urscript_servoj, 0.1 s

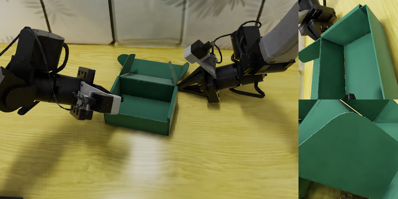R joints 12 122 55 8 -60 -55, 347 -80 14, 6 91 -42, 100 -8 -3, 0. L joints -30 86 22 28 35 77, 246 69 71, 30 -82 -50, -68 18 -71, 0. Camera -148 -21 514, 67 3 -75, 5 -100 0
servoj([0.2139, 2.1334, 0.9565, 0.1337, -1.0507, -0.9658]) # right
rq_move(255) # right
servoj([-0.5149, 1.5087, 0.3861, 0.4940, 0.6077, 1.3439]) # left
rq_move(255) # left

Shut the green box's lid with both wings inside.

servoj([0.2123, 2.1313, 0.9535, 0.1419, -1.0517, -0.9599]) # right
servoj([-0.5065, 1.5373, 0.3948, 0.5040, 0.6595, 1.3666]) # left
